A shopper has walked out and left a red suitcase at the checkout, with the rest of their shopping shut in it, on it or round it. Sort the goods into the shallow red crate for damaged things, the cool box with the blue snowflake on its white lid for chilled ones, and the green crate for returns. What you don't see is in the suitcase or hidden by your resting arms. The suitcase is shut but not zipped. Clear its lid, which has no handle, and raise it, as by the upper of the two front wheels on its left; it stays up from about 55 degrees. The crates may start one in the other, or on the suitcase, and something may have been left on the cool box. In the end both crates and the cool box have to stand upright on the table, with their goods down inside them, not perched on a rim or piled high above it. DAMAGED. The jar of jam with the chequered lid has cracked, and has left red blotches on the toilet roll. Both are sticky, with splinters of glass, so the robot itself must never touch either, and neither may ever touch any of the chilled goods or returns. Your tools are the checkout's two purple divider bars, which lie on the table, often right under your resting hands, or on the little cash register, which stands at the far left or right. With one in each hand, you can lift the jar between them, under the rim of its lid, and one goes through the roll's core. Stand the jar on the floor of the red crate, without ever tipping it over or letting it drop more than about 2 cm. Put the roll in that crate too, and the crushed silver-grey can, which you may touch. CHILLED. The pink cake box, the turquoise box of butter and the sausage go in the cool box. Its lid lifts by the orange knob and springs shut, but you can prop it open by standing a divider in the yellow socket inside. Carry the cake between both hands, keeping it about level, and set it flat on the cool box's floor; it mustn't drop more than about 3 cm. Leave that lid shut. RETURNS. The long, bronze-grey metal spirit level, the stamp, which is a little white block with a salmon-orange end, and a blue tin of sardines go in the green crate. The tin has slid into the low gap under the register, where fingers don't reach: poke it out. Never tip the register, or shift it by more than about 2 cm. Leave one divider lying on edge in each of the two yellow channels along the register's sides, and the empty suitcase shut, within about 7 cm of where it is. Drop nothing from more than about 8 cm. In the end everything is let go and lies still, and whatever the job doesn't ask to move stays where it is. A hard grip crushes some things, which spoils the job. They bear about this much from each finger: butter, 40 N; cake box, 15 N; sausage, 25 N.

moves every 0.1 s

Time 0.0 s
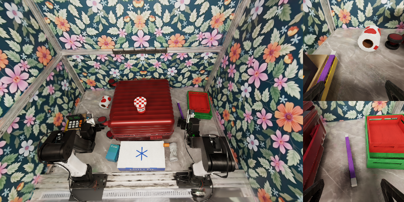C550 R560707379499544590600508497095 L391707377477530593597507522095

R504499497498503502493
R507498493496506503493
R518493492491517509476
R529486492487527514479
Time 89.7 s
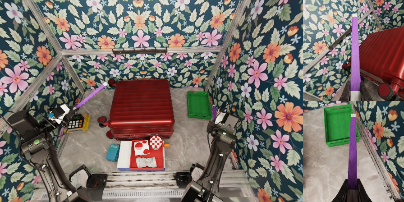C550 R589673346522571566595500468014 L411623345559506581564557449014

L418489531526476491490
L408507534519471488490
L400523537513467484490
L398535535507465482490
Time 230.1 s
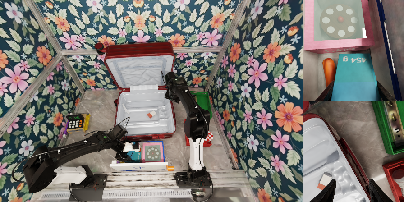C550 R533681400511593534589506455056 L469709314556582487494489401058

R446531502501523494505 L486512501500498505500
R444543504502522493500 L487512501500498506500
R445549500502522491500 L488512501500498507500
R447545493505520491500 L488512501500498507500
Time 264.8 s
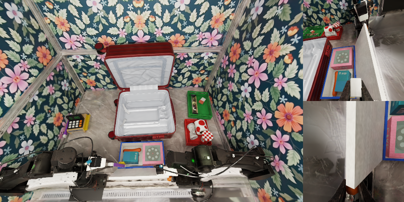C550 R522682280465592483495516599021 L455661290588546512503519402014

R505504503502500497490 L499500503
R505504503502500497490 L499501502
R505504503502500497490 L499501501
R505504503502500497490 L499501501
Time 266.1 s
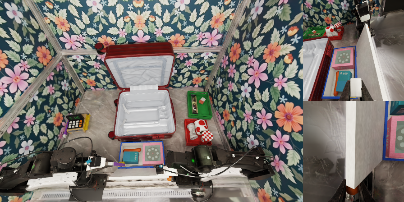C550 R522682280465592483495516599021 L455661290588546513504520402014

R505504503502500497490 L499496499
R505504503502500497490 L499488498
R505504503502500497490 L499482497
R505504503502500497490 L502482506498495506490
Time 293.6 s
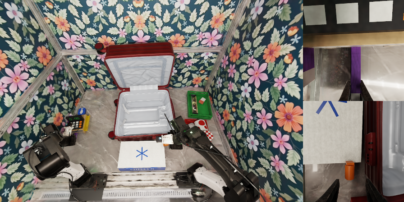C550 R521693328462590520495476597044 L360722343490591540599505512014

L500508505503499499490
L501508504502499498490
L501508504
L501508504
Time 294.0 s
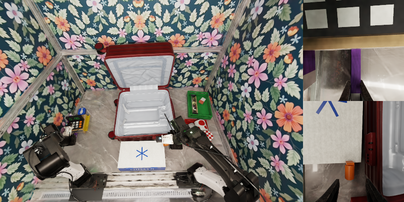C550 R521693328462590520495476597044 L359722344489590542599506512014

L502508502
L503507499
L504507496498499497490
L505506494497500497490
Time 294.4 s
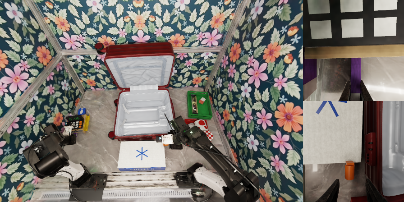C550 R521693328462590520495476597044 L358723346489589545599505513014

L505506493497500498490
L505506492496500498490
L505506492496500498490
L505506492496500498490
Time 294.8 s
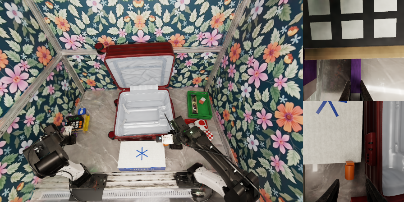C550 R521693328462590520495476597044 L358723347489588545599505513014

L505506492496500498490
L505506492496500498490
L505505493496500498490
L505505493496500498490
L505505493496500498490
L503505493497499498490
L502504494
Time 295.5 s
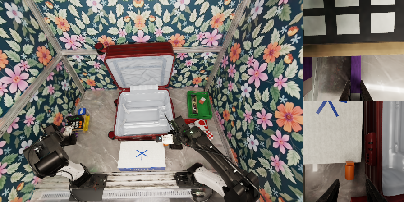C550 R521693328462590520495476597044 L359723346491589544599504513014

L501503496
L500502497
L500502497
L500502497
L500502497
L500502497
L501502497
L501502497
L501502498
L501502496
L501502494
L502502491
L503501488
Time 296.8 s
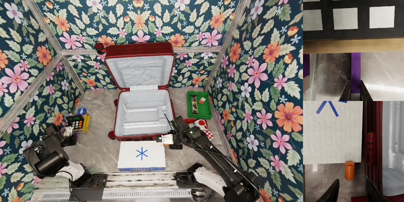C550 R521693328462590520495476597044 L360724345491589544599504513014

L502501487
L501500488
L500500489498501501490
L501499489
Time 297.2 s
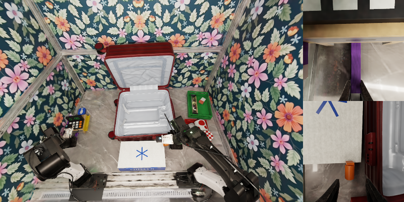C550 R521693328462590520495476597044 L361724342491590544599503514014

L501499488
L500500487
L499500490
L499499491
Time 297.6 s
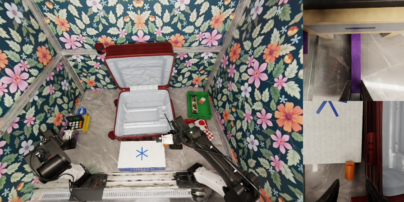C550 R521693328462590520495476597044 L361724339491590543599503514014

L500499491
L501499489
L501499488498501500490
L500499491
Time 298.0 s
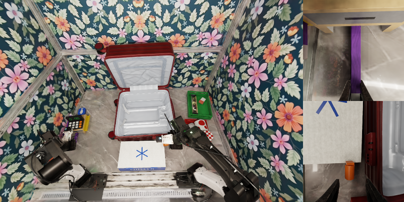C550 R521693328462590520495476597044 L362724337491590543599503514014

L500499492
L500500491
L501500489
L501500488
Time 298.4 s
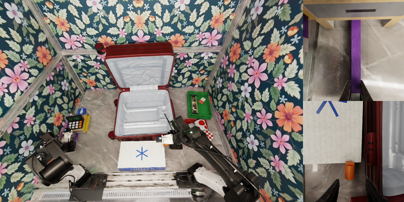C550 R521693328462590520495476597044 L362724335491590542599503514014

L501499488
L501499488
L501499488
L501499489
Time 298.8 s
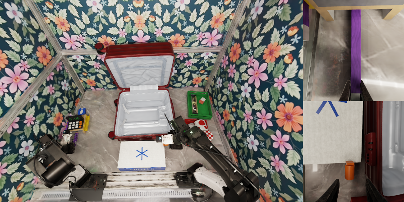C550 R521693328462590520495476597044 L362724331491590542599503515014

L501499490
L501499490
L501499490
L502500490
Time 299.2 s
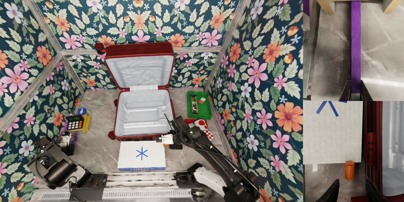C550 R521693328462590520495476597044 L362724328491590542599503515014

L502499490
L502499490
L502499490
L502499490
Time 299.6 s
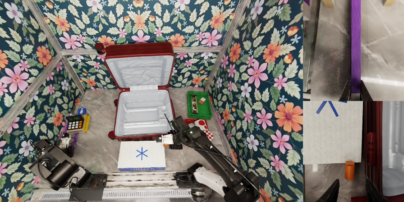C550 R521693328462590520495476597044 L363724325491590542599503515014

L501499492
L501499492
L501499492499503501490
L502499491
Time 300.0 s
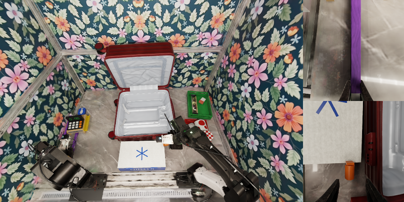C550 R521693328462590520495476597044 L363724323491591542599503514014

L502499490
L502499490
L502499490
L502500490
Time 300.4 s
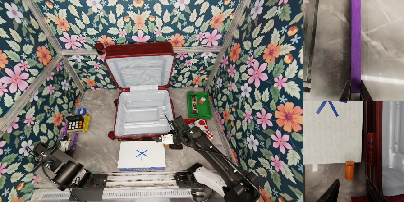C550 R521693328462590520495476597044 L364724320491591541599503514014

L502500490
L501499492
L502499492
L502499492
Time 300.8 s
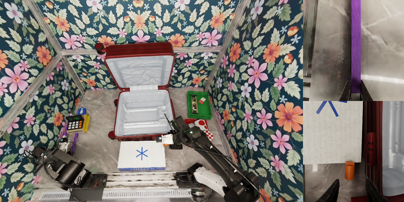C550 R521693328462590520495476597044 L364724317491591541599503514014

L502499491
L502499491
L502499491
L502499491
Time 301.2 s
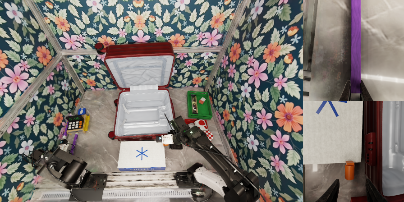C550 R521693328462590520495476597044 L364724315491591541599503514014

L501499491
L501499491
L502499493
L502498493
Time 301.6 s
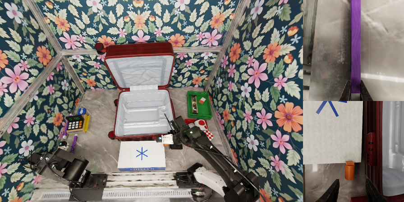C550 R521693328462590520495476597044 L364724312491591541599503514014

L502498493
L502498492
L502499492
L502499491
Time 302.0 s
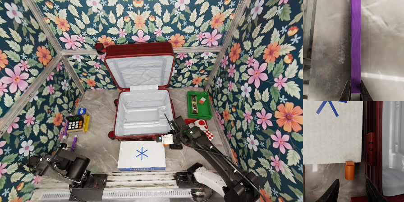C550 R521693328462590520495476597044 L365724309491591541599503515014

L502499491
L502498491
L502498493499503501490
L502498493
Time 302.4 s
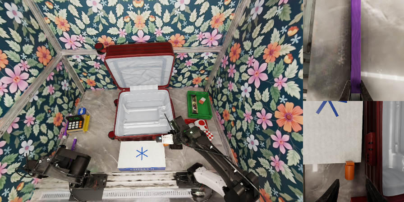C550 R521693328462590520495476597044 L366724306491591541599503514014

L501498493
L501499492
L500499494
L500499497
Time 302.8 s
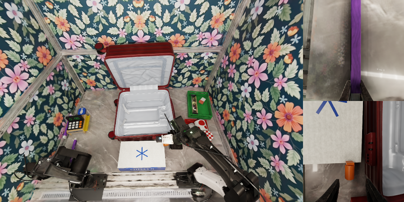C550 R521693328462590520495476597044 L366724305491591541599503514014

L500499498
hold
hold
hold
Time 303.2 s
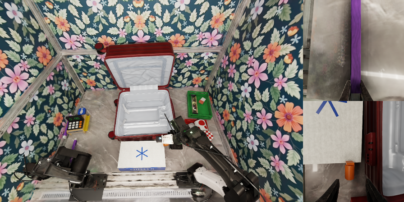C550 R521693328462590520495476597044 L366724304491591541599504513014

hold
hold
hold
hold
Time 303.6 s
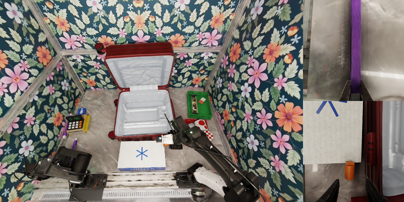C550 R521693328462590520495476597044 L366723304491591541599504512014

L499495500
L499491500
L499481500
L496472501
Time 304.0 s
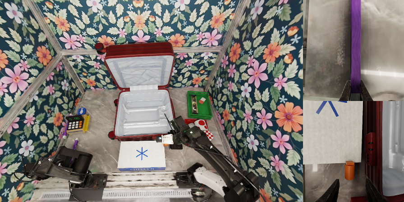C550 R521693328462590520495476597044 L368721304493591540599502511014

L494464502
L497462503
L505451506502499499490
L513440510503498497490
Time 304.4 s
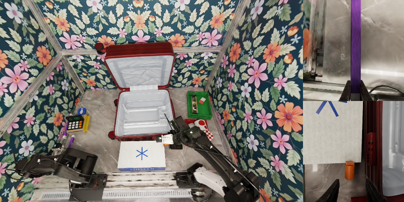C550 R521693328462590520495476597044 L366711304491591540599505511014

L523434517504498497490
L534437522505499495490
L536457535507501495490
L531473545508502496490
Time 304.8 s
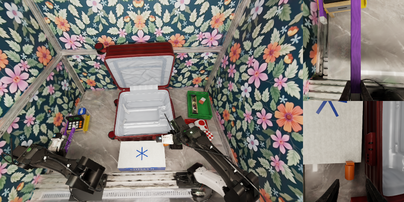C550 R521693328462590520495476597044 L376690312493590544600506503014

L526491559511503498490
L518498569515501501490
L510504574517495499490
L503504577517490495490
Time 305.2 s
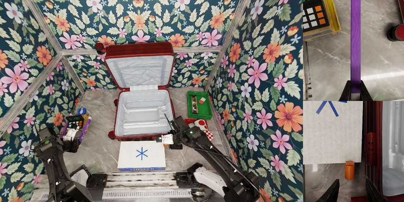C550 R521693328462590520495476597044 L388694329503587549599502490014

L483513579512480489490
L467524580506474484490
L466528564505476487490
L473523548508482493490
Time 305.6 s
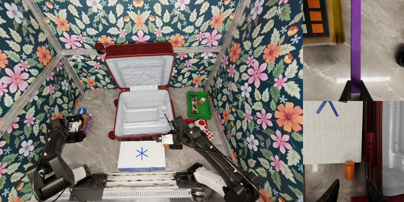C550 R521693328462590520495476597044 L383708345510589543598484509014

L481503535513489501490
L487498527513493503490
L490497521510496502490
L492496517508497502490
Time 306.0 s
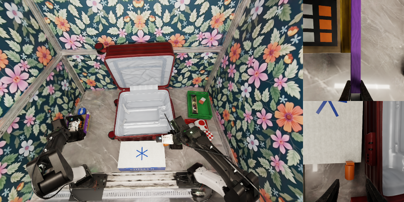C550 R521693328462590520495476597044 L381710349507587548598484514014

L493493516507498502490
L494493515507498502490
L494493514507498501490
L494493513507498501490
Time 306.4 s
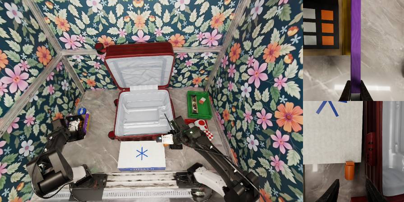C550 R521693328462590520495476597044 L380710349507587550598485514014

L495494512506498501490
L497495509504499501490
L499497506
L500498503
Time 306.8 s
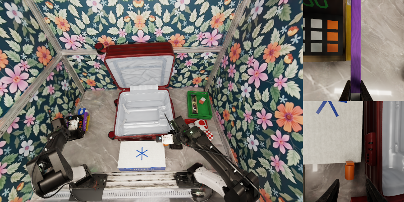C550 R521693328462590520495476597044 L379709352504584553598485516014

hold
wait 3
L500501501
L500502502
L499506505501501500490
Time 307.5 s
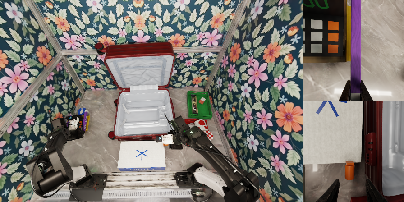C550 R521693328462590520495476597044 L379709352504584553598485516014

L498508508
L498511508501502500490
L498513507
L498511504
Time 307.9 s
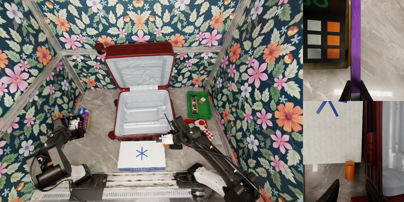C550 R521693328462590520495476597044 L377713354505584553598485515014

L496508502
L495505501
L494505499500502500490
L495505498498502501490
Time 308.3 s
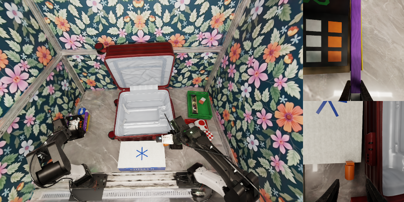C550 R521693328462590520495476597044 L377714355506584554598484515014

L495504499497502503490
L496503499495501505490
L497502500494500508490
L496502500492499509490
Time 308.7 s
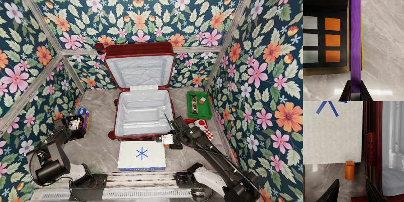C550 R521693328462590520495476597044 L377716355505586552598485515014

L497503500491499510490
L498503499492499508490
L498503498493500506490
L498502496495500504490
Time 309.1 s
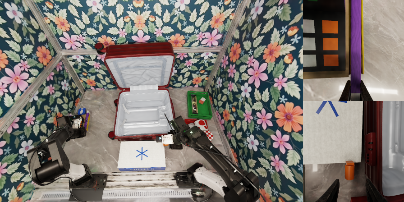C550 R521693328462590520495476597044 L377716356500588547598492515014

L498501496496500503490
L498501496496500503490
L498501496496500503490
L498501496497500502490
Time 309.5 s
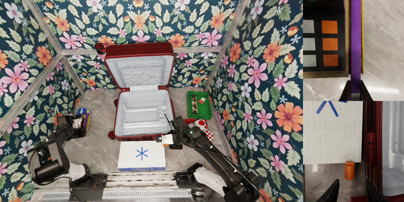C550 R521693328462590520495476597044 L377716356498589546599494515014

L498501497
L499501497
L499501498
L499501498
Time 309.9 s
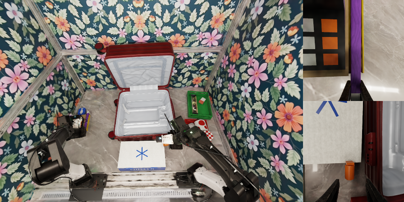C550 R521693328462590520495476597044 L377716355498589545599494515014

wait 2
R506497504500506502500 L500501499499500500515
R512495508500511503500 L500501499499500500515
R527489515501525507500 L500495499499500500513
R538483519501536511500 L500487502
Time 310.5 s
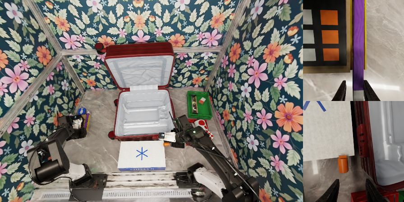C550 R527691333463589528511474596044 L376717354497591542599496515027

R548479518502545514500 L500470505503500500500
R551480514501548516500 L501457505504500500500
R552481507502548518500 L497443517509499496513
R551482502503548518500 L493436528512499493513
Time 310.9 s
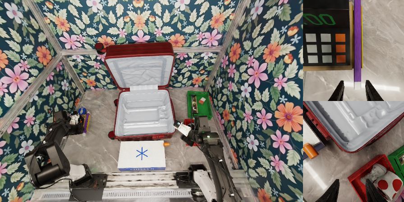C550 R547683338473581552562474574044 L374704357496589545599497515037

R551482501504548518500 L489444543508499491515
R550484503504547518500 L488456552502498491509
R555484511504549518500 L488475560493497492511
R559480518506551517500 L489486562488496494506
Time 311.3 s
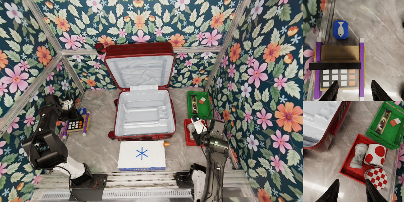C550 R565680339493577563594484530044 L366689377498588547599494516053

R564475524509551515500 L493503562485495498509
R571471526512551512500 L494517558483494502506
R561474521512542508500 L490533550485495503512
R548476516512533504500 L484542546487496503509
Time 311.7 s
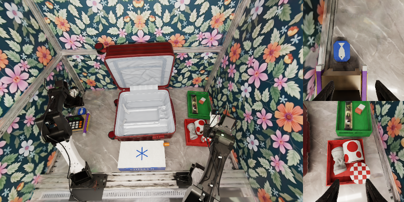C550 R583677344513576564599498483044 L362694399495594534599500516066

R529479511510520501500 L476549535493497502512
R518480508509512499500 L471550531499499502508
R513482507508507497500 L475540520502500501507
R510484507506504497500 L476525520506501502500
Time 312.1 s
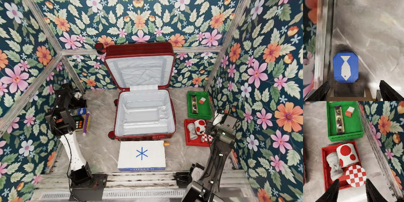C550 R587676344518575564596501472044 L355712406494596526599502516078

R509485507506503496500 L484507518508501502500
R508485506506503496500 L492497516508501502500
R507487506505502497500 L497494514506500501500
R505490504503501497500 L498496511505500500500
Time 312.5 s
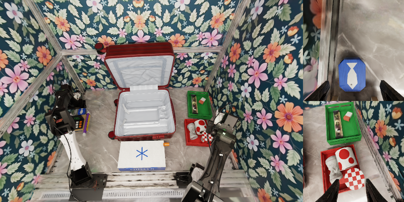C550 R588674345520572566595500470044 L352713408492595529599504515079

R503494502 L499496509504499499500
R501498501 L500499507503499499500
L500500506503499499500
L501500505503499499500
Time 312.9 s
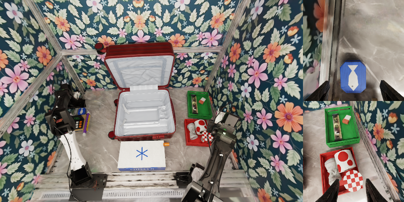C550 R589672346522571567595499469044 L352712410491594532599505515079

L501501504
R499502500 L502502501
L502502499
L502503498
